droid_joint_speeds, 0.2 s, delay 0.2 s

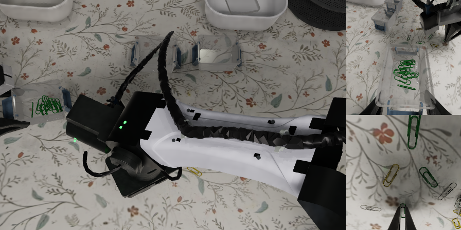R joints 65 113 76 -53 0 36, 156 15 13, 0 0 -100, 47 -89 0, 6. L joints 12 86 41 -42 55 85, 252 219 76, 21 -79 -58, -97 -26 1, 56. Camera 3 3 704, 36 -5 -93, -1 -100 5

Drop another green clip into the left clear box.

[-0.19, -0.23, 0.57, -0.05, -0.35, -0.13, 1.00, 0.00, 0.00, 0.00, 0.00, 0.00, 0.00, 0.85]
